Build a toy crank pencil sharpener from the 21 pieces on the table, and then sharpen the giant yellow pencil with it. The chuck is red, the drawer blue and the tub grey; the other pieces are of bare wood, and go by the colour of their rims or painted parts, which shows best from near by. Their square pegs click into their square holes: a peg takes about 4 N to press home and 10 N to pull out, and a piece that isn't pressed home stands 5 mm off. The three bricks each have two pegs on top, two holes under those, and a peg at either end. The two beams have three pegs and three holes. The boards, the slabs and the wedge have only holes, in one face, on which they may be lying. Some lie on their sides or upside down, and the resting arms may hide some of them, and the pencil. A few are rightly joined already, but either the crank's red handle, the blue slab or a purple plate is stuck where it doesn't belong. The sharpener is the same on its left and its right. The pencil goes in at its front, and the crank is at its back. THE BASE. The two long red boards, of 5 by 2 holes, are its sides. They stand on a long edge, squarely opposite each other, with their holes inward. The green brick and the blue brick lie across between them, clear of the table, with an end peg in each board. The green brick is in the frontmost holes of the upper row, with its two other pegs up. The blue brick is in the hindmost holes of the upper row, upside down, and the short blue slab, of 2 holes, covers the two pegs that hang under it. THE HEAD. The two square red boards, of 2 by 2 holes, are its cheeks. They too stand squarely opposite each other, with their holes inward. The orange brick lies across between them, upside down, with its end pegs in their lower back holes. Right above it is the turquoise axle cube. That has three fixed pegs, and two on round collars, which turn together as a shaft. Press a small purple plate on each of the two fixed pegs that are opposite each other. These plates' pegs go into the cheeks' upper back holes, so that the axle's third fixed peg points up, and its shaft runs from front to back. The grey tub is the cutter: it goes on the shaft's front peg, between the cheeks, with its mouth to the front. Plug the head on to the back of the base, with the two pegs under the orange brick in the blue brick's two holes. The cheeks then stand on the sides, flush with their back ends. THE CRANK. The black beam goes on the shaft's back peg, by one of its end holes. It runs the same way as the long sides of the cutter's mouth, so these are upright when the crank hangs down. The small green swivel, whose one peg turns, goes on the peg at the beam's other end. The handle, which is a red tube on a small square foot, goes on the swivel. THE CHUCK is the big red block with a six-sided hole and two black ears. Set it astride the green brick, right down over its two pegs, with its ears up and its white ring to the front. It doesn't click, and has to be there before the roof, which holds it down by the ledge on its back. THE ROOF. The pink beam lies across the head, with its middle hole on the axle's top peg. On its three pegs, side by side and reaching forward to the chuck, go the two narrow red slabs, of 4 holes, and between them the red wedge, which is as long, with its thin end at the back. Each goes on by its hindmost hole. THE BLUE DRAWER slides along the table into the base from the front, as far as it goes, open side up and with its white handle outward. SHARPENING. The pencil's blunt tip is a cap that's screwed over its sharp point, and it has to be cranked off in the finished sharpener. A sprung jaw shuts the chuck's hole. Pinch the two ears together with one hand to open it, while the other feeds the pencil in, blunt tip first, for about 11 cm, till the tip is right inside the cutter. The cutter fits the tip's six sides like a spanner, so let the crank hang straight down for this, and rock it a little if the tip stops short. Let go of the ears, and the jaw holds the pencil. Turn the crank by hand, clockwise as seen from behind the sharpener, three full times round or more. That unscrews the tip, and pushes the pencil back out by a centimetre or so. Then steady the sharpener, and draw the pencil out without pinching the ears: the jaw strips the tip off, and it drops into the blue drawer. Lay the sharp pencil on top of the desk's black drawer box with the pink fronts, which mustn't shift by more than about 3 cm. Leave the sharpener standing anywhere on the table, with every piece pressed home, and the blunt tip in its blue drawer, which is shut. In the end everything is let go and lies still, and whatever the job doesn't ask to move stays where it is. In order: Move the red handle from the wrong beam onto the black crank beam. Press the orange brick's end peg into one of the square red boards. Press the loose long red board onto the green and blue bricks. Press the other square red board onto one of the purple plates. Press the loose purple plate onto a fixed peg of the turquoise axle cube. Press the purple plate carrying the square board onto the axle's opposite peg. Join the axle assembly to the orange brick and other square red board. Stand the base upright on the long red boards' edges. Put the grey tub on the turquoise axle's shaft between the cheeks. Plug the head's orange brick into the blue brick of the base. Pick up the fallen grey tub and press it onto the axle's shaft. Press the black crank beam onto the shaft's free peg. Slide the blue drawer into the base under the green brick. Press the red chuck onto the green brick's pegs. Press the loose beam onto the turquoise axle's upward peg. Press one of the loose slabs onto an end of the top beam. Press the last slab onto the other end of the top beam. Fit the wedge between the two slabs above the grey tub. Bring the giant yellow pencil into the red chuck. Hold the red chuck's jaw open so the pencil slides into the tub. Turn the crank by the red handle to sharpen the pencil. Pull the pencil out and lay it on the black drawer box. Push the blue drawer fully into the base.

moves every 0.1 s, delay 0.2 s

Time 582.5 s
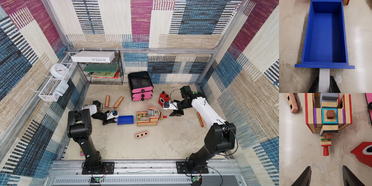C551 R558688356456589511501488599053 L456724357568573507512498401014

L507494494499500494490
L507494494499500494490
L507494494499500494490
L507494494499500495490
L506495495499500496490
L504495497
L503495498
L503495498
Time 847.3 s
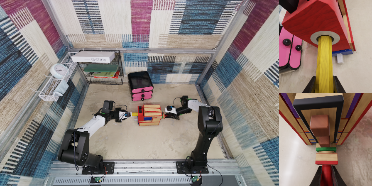C551 R556714361424565498497499600016 L485699359575556535507546411025

R501491466
R502486467
R502479472
R502475473 L500500500
R501469477
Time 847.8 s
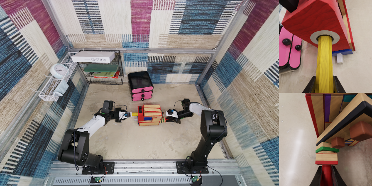C551 R557712352425566498496499600016 L485699359575556535507545411025

R501465481
R501462488
R500460493
R499458501498500502490
R499458507
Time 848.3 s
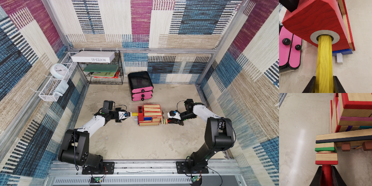C551 R557702344426567497495499600016 L484699359575556535507545411025

R498459514 L500500500
R497463519
R496469525
R496477527497501503490
R496486527494501503490
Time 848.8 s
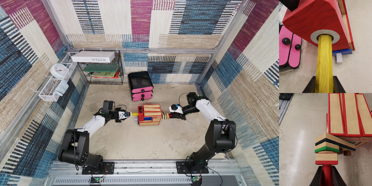C551 R557686349426567499495496600016 L484699359575556534508544411025

R496490530494501503490
R495496532495501502490
R495501533495501502490
R495507532496501502490
R495513532496501502490
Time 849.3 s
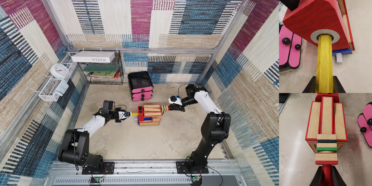C551 R557682361426567498494496600017 L484699359575556535508544411025

R495519530497502502490
R494524529497502502490
R495530524498501502490
R495535522498501502490
R495540515 L500500500
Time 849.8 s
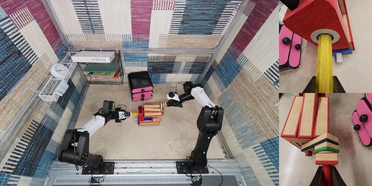C551 R556687372425566498495498600017 L484699359575556535508544411025

R495542509497501501490
R496544501497501501490
R497545495495501501490
R497544486495500501490
R497541480494500501490
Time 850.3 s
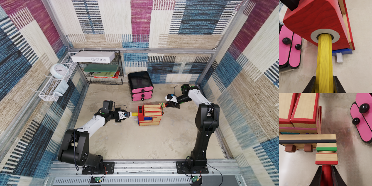C551 R556698376425566500495495600017 L484699359575556535508545411025

R498535474494500501490
R499526471496500501490
R499514471 L500500499
R499507473
R500501473
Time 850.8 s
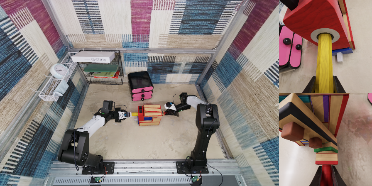C551 R556713366424565495496503600017 L484699359575556535507546411025

R500497471
R500491470
R501486469
R501479472
R500475473
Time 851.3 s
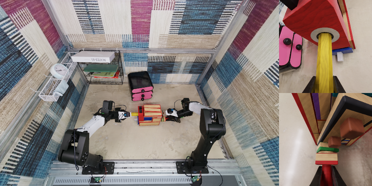C551 R557713354425566498497500600017 L484699359575556535506547412025

R500469477
R500465481498500503490
R499461487498500503490
R498459493498500503490
R498457500498500503490
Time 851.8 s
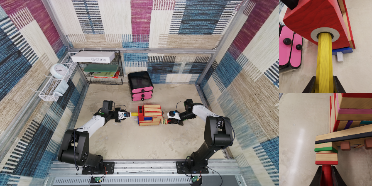C551 R557704345426567498496498600017 L484699359575556535506547412025

R497457507499500504490
R496459514500500504490
R495461520501500504490
R495468526500500504490
R494475529498500504490
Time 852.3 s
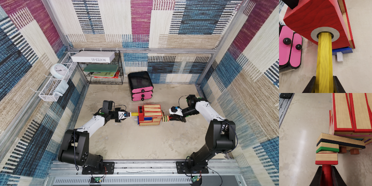C551 R558690346426568497496499600017 L484699359575556535507546411025

R494485529495500503490
R494491529494500503490
R493496532495500503490
R493501533496500503490
R493508531496501503490
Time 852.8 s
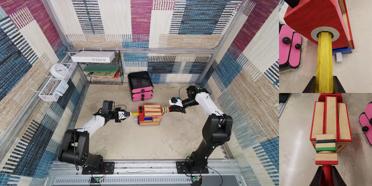C551 R557682359426567499495496600017 L484699359575556535508544411025

R493512532496501503490
R492519529496501503490
R492524529497501503490
R493529523497501503490
R493533519497500502490
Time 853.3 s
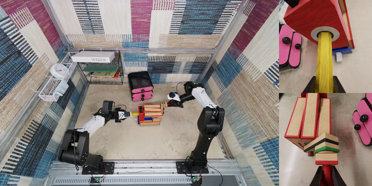C551 R557686371426567498495497600017 L484699359575556535508544411025

R493536512497500502490
R493539507497500502490
R494540500497500502490
R494542494497500502490
R495541487496500502490
